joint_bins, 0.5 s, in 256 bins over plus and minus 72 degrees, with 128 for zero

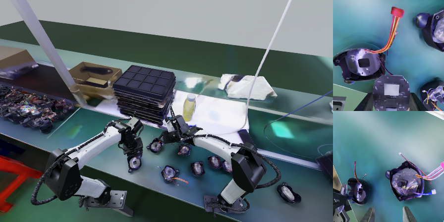R joints 41 95 68 -21 -20 28, 292 27 143, 24 67 -70, 44 -72 -54, 32. L joints -28 82 62 -65 11 -50, 211 161 112, -1 -21 -98, 36 -91 19, 40. Camera -118 -3 831, 68 1 -73, 4 -100 2

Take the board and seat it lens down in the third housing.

138 142 150 107 147 114 86 125 129 127 124 119 125 80
